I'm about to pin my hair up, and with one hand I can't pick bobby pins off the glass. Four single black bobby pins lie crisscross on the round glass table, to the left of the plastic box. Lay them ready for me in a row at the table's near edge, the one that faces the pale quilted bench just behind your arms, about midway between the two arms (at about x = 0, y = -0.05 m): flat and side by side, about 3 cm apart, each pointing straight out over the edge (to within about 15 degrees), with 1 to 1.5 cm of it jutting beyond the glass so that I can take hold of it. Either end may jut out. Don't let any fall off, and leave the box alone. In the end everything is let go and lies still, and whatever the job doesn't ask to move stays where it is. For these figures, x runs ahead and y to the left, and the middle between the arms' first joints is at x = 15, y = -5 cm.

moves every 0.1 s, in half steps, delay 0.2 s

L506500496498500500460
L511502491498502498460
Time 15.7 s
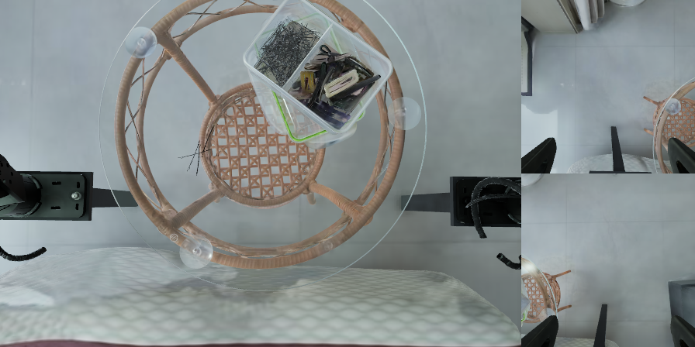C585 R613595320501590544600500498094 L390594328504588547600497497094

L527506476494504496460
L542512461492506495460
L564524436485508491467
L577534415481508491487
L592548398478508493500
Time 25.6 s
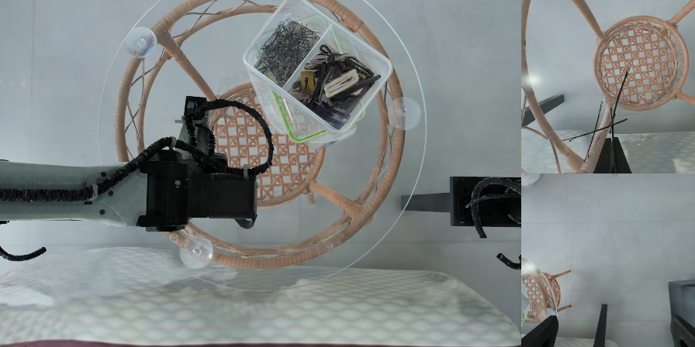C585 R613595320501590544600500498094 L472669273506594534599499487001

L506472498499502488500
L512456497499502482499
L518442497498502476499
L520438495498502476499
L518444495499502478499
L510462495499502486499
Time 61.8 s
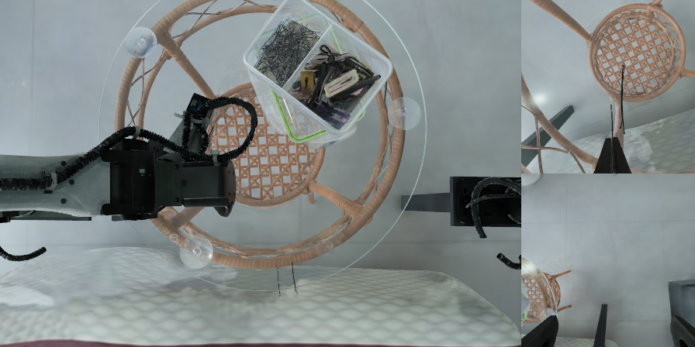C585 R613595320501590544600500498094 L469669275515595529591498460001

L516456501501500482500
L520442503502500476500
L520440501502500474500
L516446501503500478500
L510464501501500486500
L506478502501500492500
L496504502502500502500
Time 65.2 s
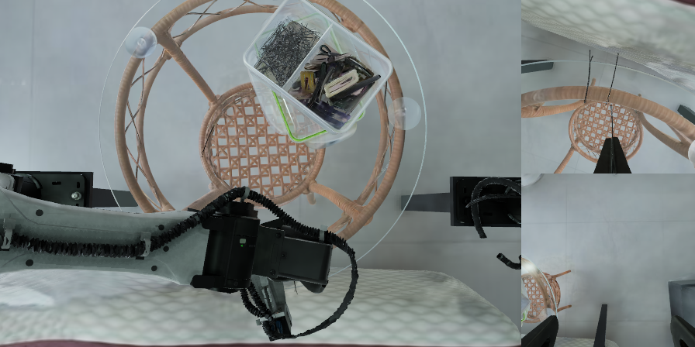C585 R613595320501590544600500498094 L503661229512597478403507478001

L482520463489530513500
L482506467489520511500
L486496469489514509500
L488490469488512507500
L490488469488510505500
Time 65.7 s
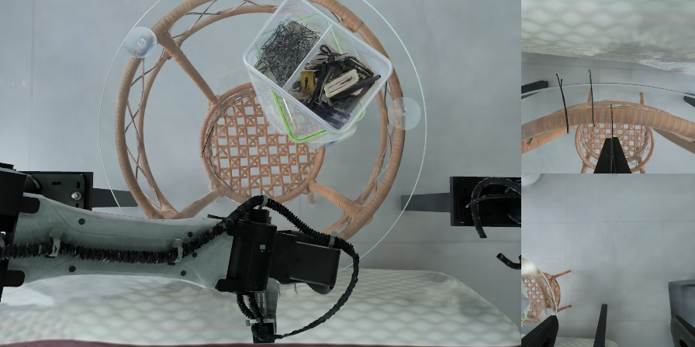C585 R613595320501590544600500498094 L502667226504597476400504497001

L488490469488510507500
L488490469488510507500
L488490469488510507500
L488490469488510507500
L488490471488510507500
L488492475490508505500
L489496483494506504500
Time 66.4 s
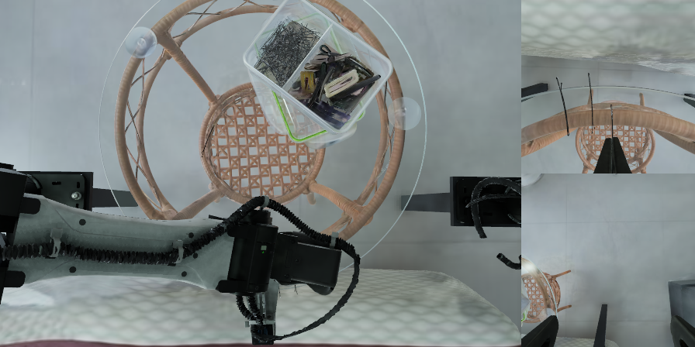C585 R613595320501590544600500498094 L502666225503597475400503499001

L491498489496504504500
L491498491496504504500
L493498490496502504500
L493498490
L495498490
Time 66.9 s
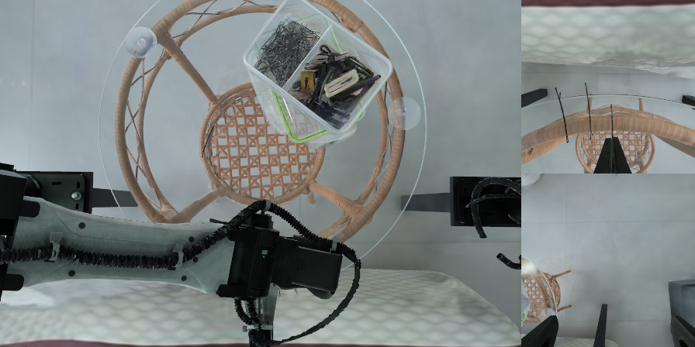C585 R613595320501590544600500498094 L501666224502596473400502501001

L495498490
L495498490
L495498490
L495498490
L496498492
L496500496
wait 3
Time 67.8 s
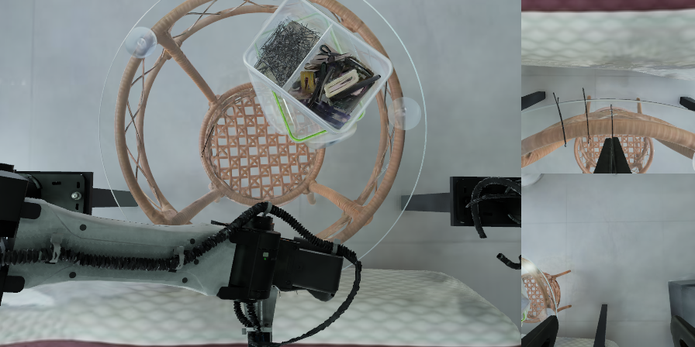C585 R613595320501590544600500498094 L501665222501596471400501502001

hold
L496506494496500502500
L493512490492502506500
L491516487492502506500
L491516487492502506500
L493508488492500504500
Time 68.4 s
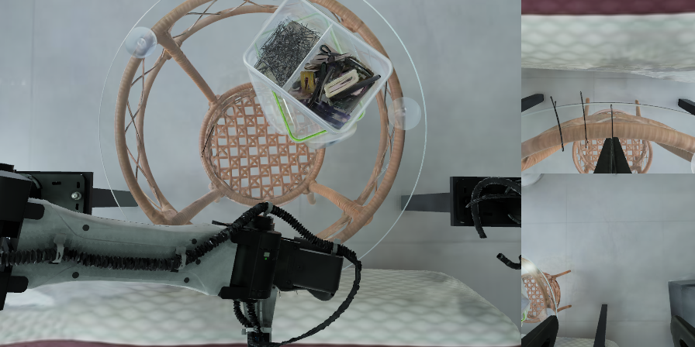C585 R613595320501590544600500498094 L500666222499595469400499502001

L495506490494500504499
L496504494
L498504496
hold
hold
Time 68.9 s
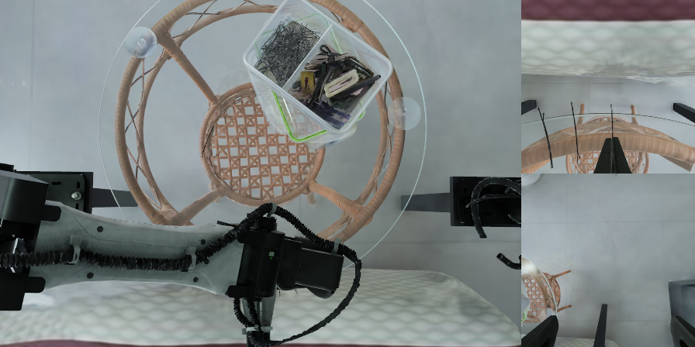C585 R613595320501590544600500498094 L499668220496594466400496502001

hold
hold
L500500498498500500514
L500500500498500500514
L500500500500500500510
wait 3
